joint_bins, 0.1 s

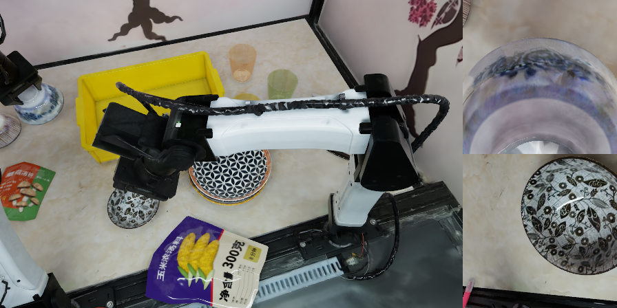R joints 68 98 85 -45 -2 90, 162 96 178, 17 50 -85, -33 -79 -52, 45. L joints 0 125 125 -73 -1 -31, 487 310 161, 29 4 -96, 50 -86 12, 45. Camera -112 -12 711, 48 -15 -87, -29 -96 0

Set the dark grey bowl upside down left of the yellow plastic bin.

128 128 128 128 128 128 126 128 132 128 129 128 128 0
